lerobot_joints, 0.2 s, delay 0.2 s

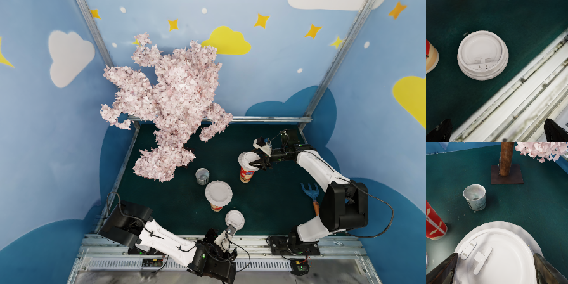R joints 9 89 66 -37 -54 -54, 336 -139 204, 22 83 -51, 96 -27 -2, 72. L joints -108 87 41 -22 -40 -57, 12 -5 64, 52 -46 -72, -67 -74 -1, 91. Camera -132 56 888, 64 -1 -77, 0 -100 1
{"right_j1.pos": 9.0, "right_j2.pos": 88.6, "right_j3.pos": 65.6, "right_j4.pos": -36.8, "right_j5.pos": -54.1, "right_j6.pos": -53.9, "right_grip.pos": 79, "left_j1.pos": -107.5, "left_j2.pos": 86.9, "left_j3.pos": 40.7, "left_j4.pos": -22.1, "left_j5.pos": -40.2, "left_j6.pos": -57.2, "left_grip.pos": 99}

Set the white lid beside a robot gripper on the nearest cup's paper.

{"right_j1.pos": 9.0, "right_j2.pos": 89.7, "right_j3.pos": 65.5, "right_j4.pos": -35.4, "right_j5.pos": -54.1, "right_j6.pos": -53.9, "right_grip.pos": 72, "left_j1.pos": -107.5, "left_j2.pos": 86.9, "left_j3.pos": 40.7, "left_j4.pos": -22.1, "left_j5.pos": -40.2, "left_j6.pos": -57.2, "left_grip.pos": 100}
